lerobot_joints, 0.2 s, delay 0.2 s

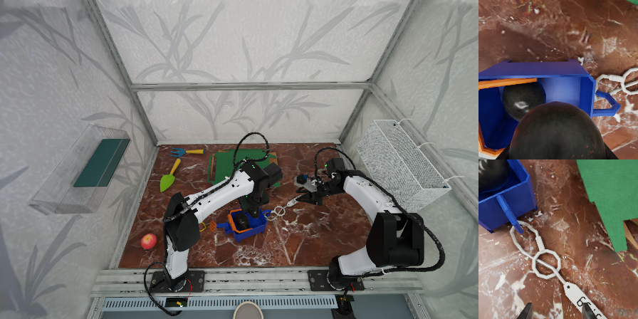R joints -1 86 61 -53 -44 -75, 292 -191 139, 16 69 -70, 98 -20 3, 37. L joints -54 109 102 -79 -7 -74, 238 13 162, 13 1 -99, 36 -93 4, 59. Camera -133 63 882, 65 0 -76, -1 -100 -1
{"right_j1.pos": -1.3, "right_j2.pos": 85.7, "right_j3.pos": 61.0, "right_j4.pos": -53.1, "right_j5.pos": -43.5, "right_j6.pos": -75.3, "right_grip.pos": 40, "left_j1.pos": -54.2, "left_j2.pos": 108.6, "left_j3.pos": 102.3, "left_j4.pos": -79.4, "left_j5.pos": -6.9, "left_j6.pos": -74.4, "left_grip.pos": 63}

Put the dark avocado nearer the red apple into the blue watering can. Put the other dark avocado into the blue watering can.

{"right_j1.pos": -1.4, "right_j2.pos": 86.6, "right_j3.pos": 61.2, "right_j4.pos": -53.7, "right_j5.pos": -46.0, "right_j6.pos": -75.7, "right_grip.pos": 40, "left_j1.pos": -54.5, "left_j2.pos": 110.2, "left_j3.pos": 101.0, "left_j4.pos": -78.6, "left_j5.pos": -5.9, "left_j6.pos": -74.8, "left_grip.pos": 58}
